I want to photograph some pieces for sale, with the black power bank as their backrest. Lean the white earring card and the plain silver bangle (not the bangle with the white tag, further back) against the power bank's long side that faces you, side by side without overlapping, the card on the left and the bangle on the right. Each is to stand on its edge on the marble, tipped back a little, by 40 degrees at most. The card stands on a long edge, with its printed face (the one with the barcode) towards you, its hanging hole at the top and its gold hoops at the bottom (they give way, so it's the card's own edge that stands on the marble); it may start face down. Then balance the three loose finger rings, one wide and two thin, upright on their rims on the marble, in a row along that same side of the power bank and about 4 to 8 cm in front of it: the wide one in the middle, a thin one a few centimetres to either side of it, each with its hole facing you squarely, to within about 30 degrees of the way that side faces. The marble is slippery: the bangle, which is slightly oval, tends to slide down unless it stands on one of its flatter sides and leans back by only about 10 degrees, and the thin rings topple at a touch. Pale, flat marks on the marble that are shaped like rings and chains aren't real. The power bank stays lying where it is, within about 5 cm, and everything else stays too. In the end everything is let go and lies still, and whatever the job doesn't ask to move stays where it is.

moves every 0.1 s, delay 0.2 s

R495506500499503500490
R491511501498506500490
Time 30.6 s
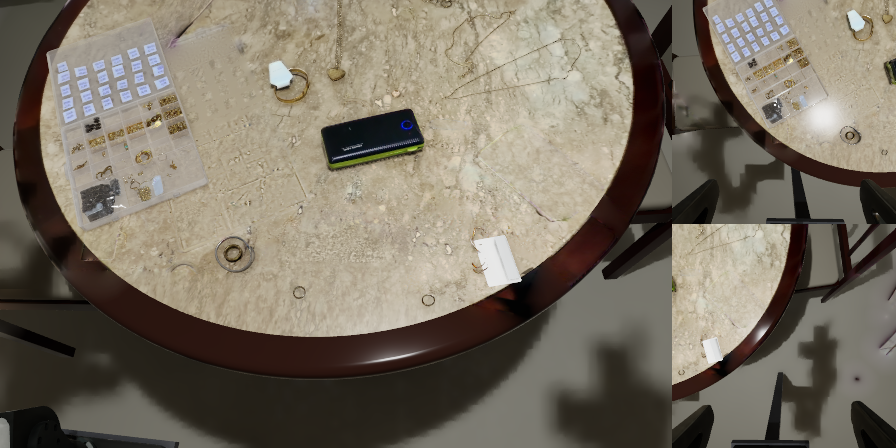C563 R592567301502590544600502491094 L415565320505589546599499490094

R483521501495513501494
R478525502495519501500
R483519501497519500500
R485520501497523500500
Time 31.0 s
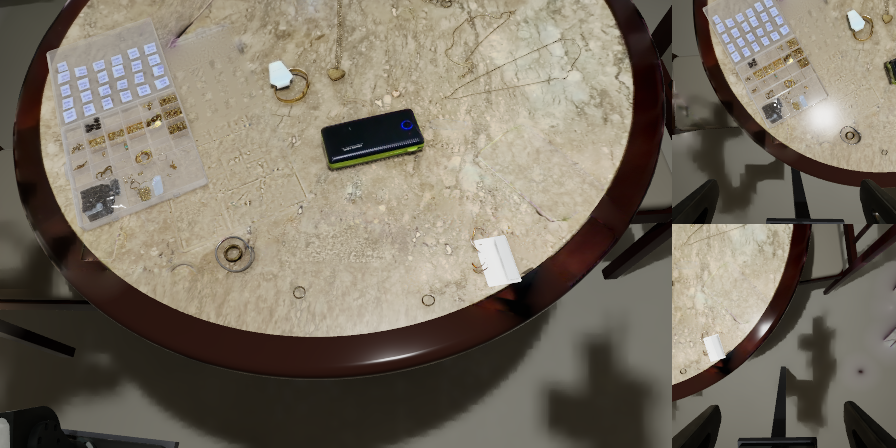C563 R586574302503593537599502486084 L415565320505589546599499490094

R485521502497526500500
R486519501498522500500
R485524502496524501500
R485528504495526501500
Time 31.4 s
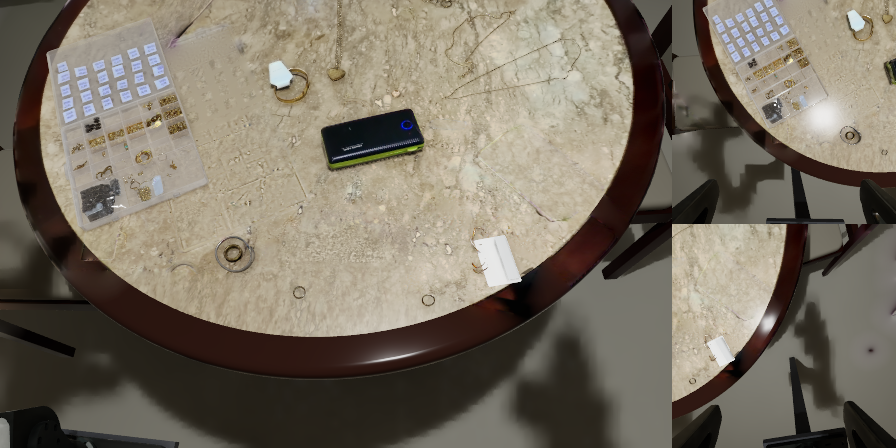C563 R578581302508595531595502470084 L415565320505589546599499490094

R486526504495522501500
R484529503495523501500
R483529503495525501500
R485525502496521501500
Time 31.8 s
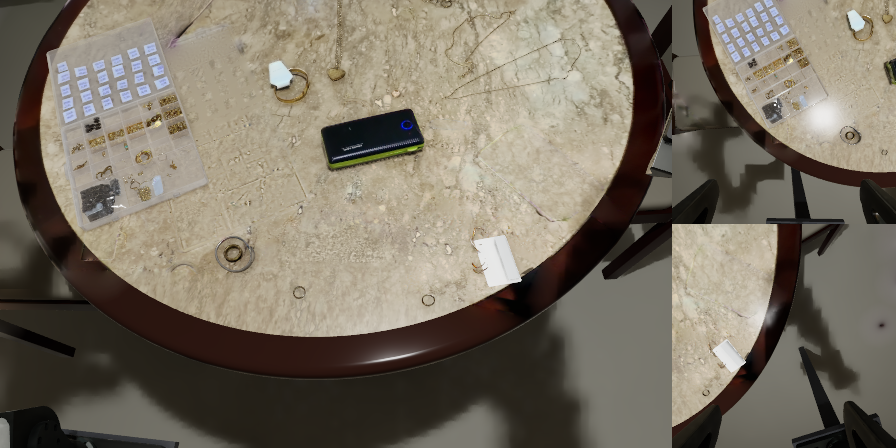C563 R572589303511597524588502452084 L415565320505589546599499490094

R483528502495523502500
R482530501495524502500
R484526500495521502500
R482529499494522503500
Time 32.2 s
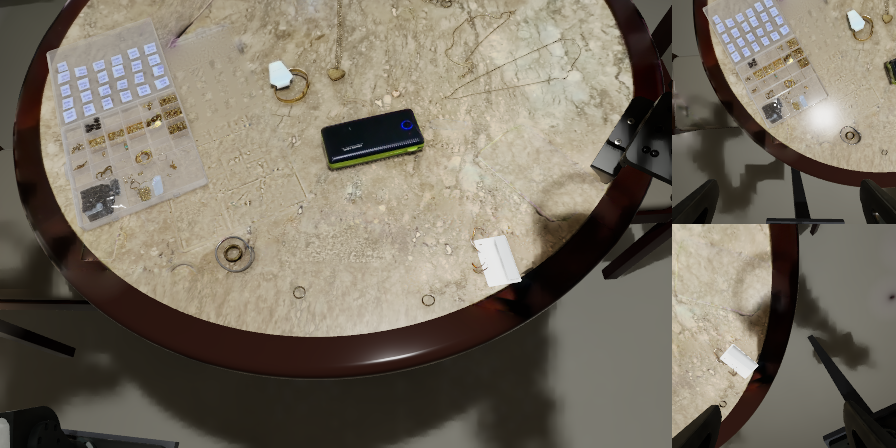C563 R565598304511598517577502436084 L415565320505589546599499490094

R480531499494523504500
R481527498495520504500
R477531497494521505500
R475532497494522507500
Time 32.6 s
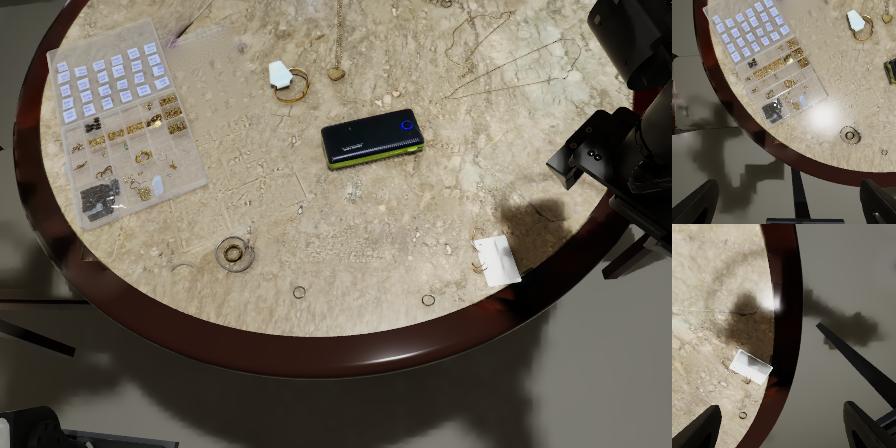C563 R559607306511599511564501423084 L415565320505589546599499490094

R478528497494519506500
R476531496494520507500
R475530497494521507500
R477528495494519507500
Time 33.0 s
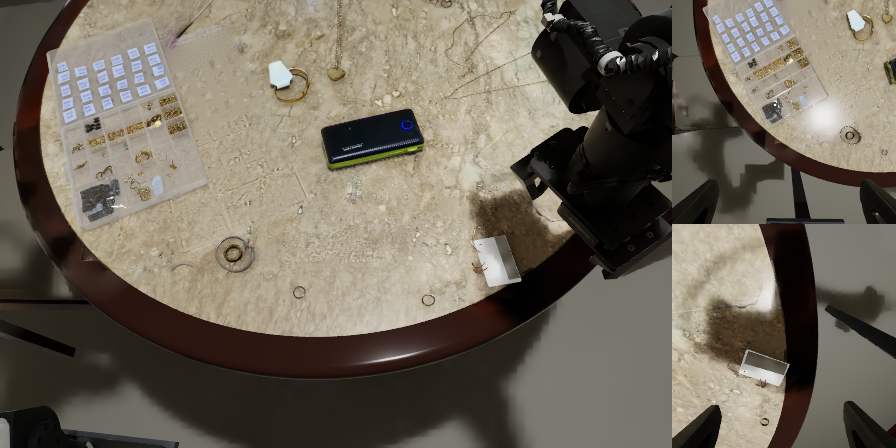C563 R553615307507600506549502413084 L415565320505589546599499490094

R478527495494518506500
R481524494495516506500
R483521494495515505500
R485519493494513504500
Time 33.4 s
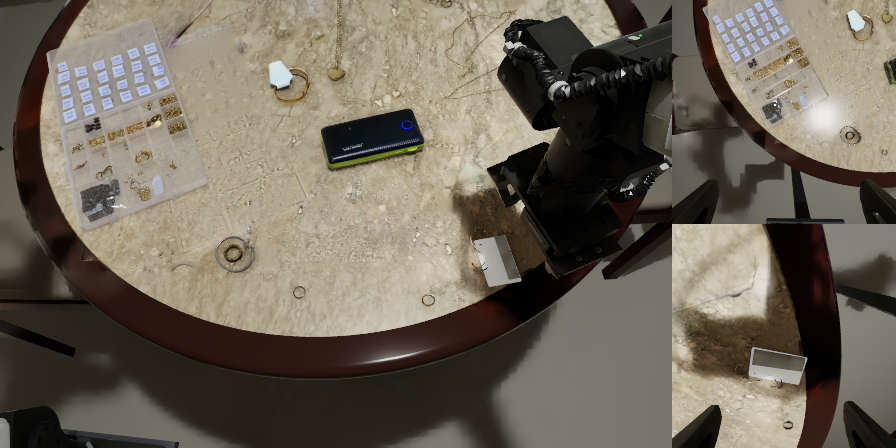C563 R547623308502600504534503406084 L415565320505589546599499490094

R488517493494511504500
R491514491494508503500
R493512490494506502500
R493512490494506501500
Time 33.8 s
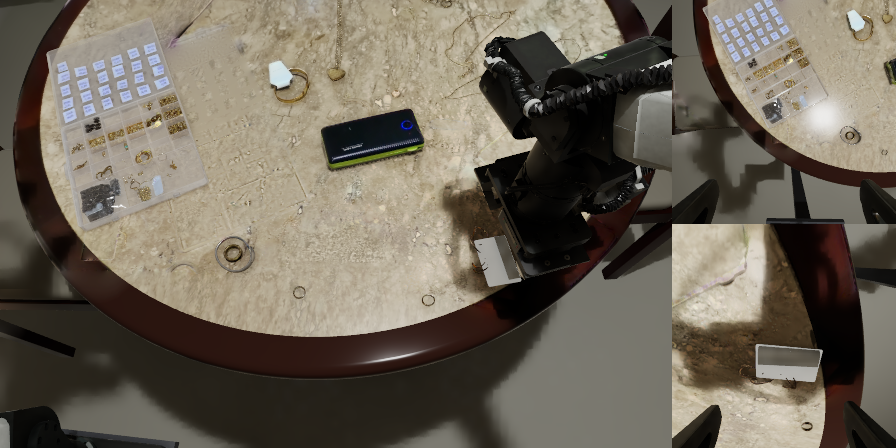C563 R543627309498600503524504403084 L415565320505589546599499490094

R492513489494506501500
R492514488494506501500
R494513488494505501500
R496510489494504501500
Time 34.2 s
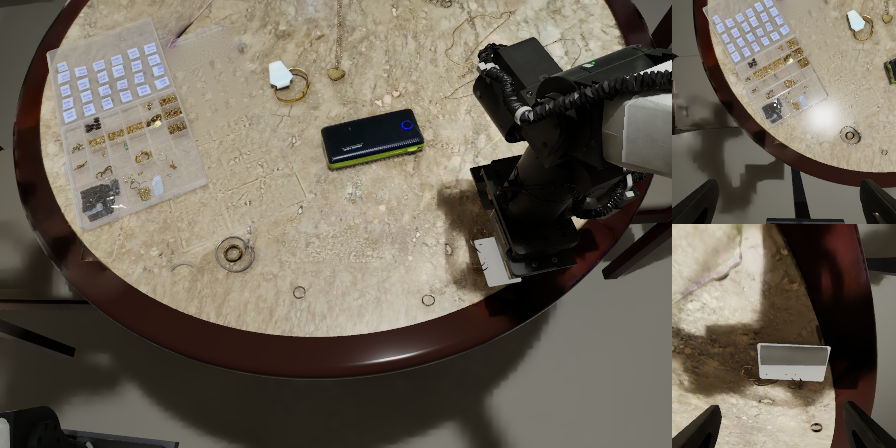C563 R541629309497600504519505402084 L415565320505589546599499490094

R497508489494503501500
R498507488494502500500
R499507487493501500500
R500507487493501499500
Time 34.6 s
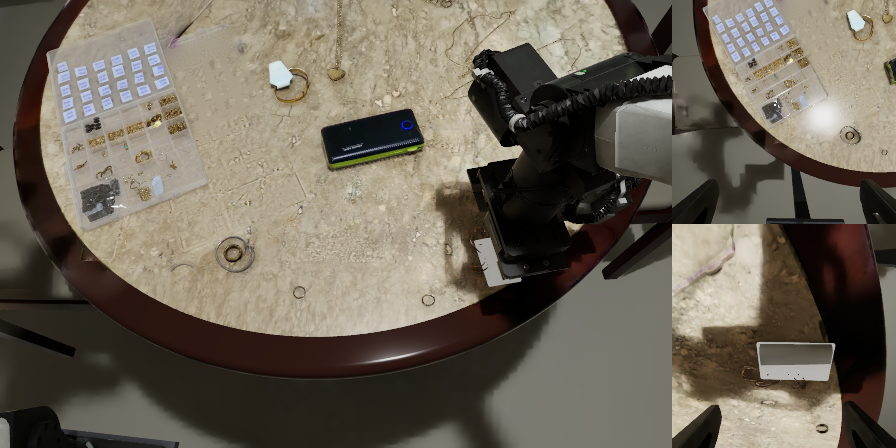C563 R540630310495600505516505401084 L415565320505589546599499490094

R500507487493501499500
R501506488494501499500
R501503489495500499500
R502501491496500499500
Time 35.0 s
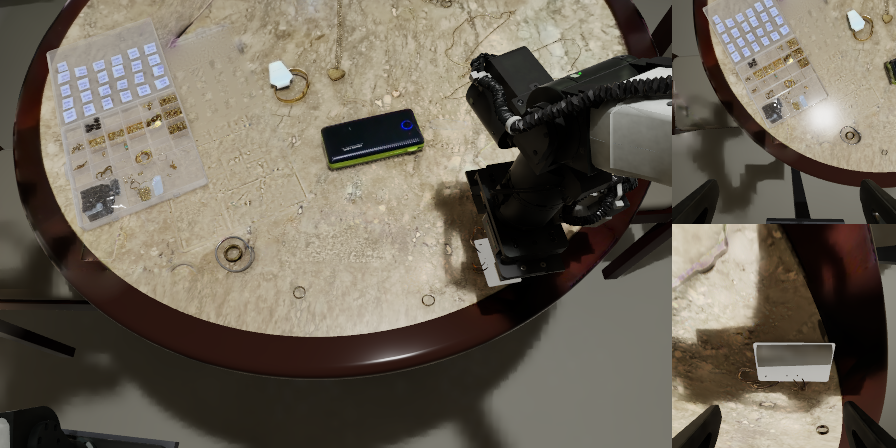C563 R540631309495600502515503401084 L415565320505589546599499490094

R502500493497500499500
R501500496
R501500498
hold
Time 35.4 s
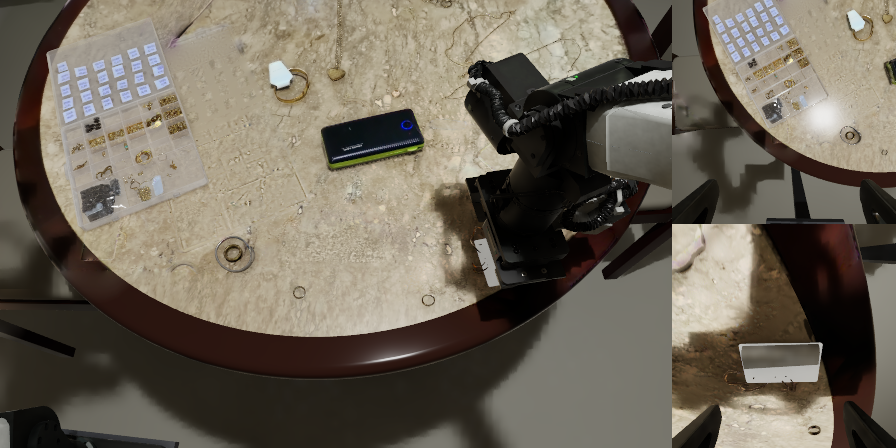C563 R540632307496600499515500401084 L415565320505589546599499490094

hold
hold
R498507503
R497512506502500501500
R496512506
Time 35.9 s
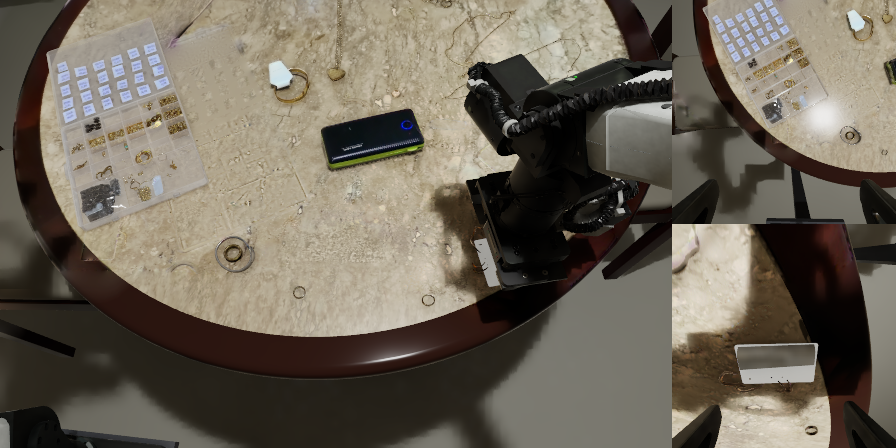C563 R540632306496600498515499401084 L415565320505589546599499490094

R496511508503500501500
R495509510504500502500
R495508509504500502500
R496508508504500502500
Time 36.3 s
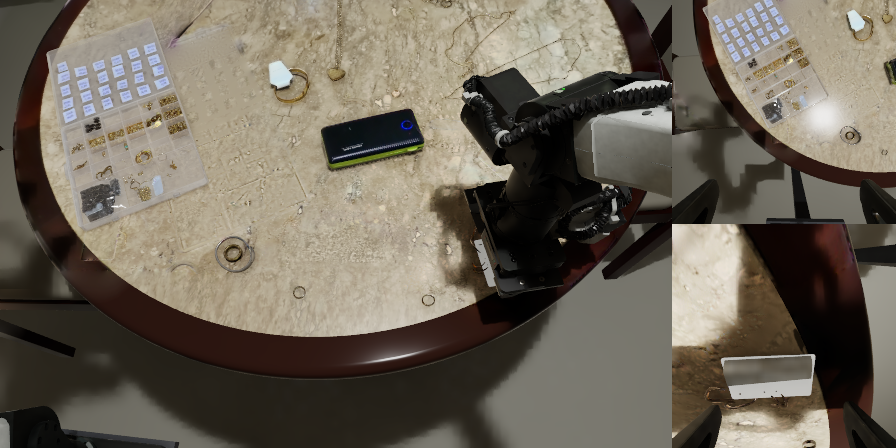C563 R540636306497600496515497401084 L415565320505589546599499490094

R496508508504500501500
R496507508504500501500
R496507508504500501500
R497506507504500501500
